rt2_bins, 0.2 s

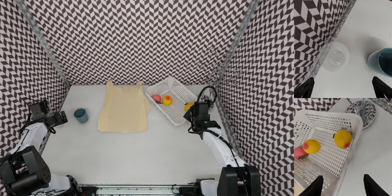R 365 -309 153, 70 -10 -71, -46 -82 -34, 68. L 350 478 133, 57 29 -77, 44 -90 -1, 95. Camera -109 -55 892, 63 1 -78, 0 -100 -1

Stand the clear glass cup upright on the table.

0 128 128 128 131 132 126 73 128 131 128 127 131 130 0
